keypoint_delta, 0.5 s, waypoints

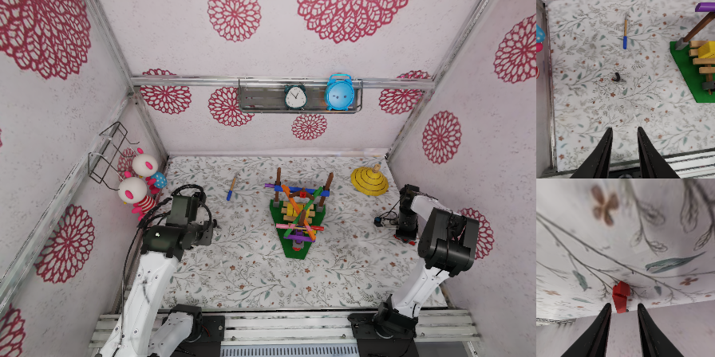R 568 888 403, 34 93 -13, 41 -2 91, 34. L -195 699 337, 6 86 50, 99 1 -13, 33. Camera 909, 1 79 62, 100 -2 0

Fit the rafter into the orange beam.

R501507496496499494501500502 L500500500505501500496501501
